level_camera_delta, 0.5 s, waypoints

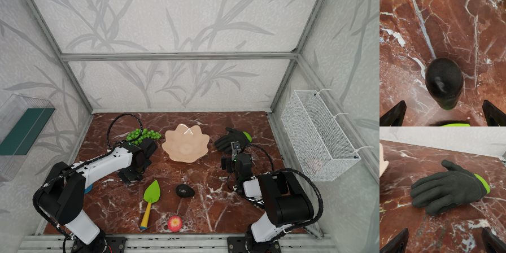R 212 822 504, 1 45 89, 99 -13 6, 94. L -263 811 413, -31 92 24, 63 1 78, 94. Camera 886, -1 76 64, 100 1 0

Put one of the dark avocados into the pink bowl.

R500500500 L482549512502493499500
